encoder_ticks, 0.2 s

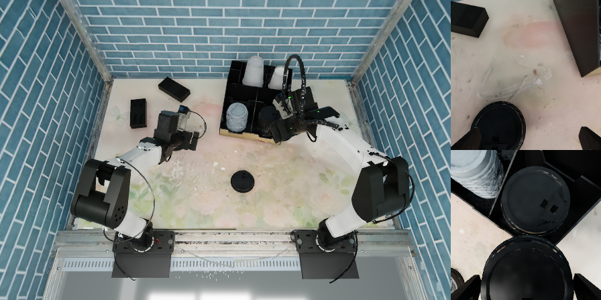R joints 18 91 70 -40 -4 -7, 371 -170 142, 43 21 -88, 44 -90 0, 89. L joints -16 88 44 -1 2 3, 383 184 91, 66 -24 -71, -34 -94 0, 94. Camera -139 46 936, 47 -1 -88, 0 -100 1
2254,3079,2844,1595,2006,1969,89,1863,3047,2553,2033,2069,2078,94

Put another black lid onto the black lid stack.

2247,3107,2895,1573,2004,1963,87,1904,3018,2499,2076,2086,2099,94
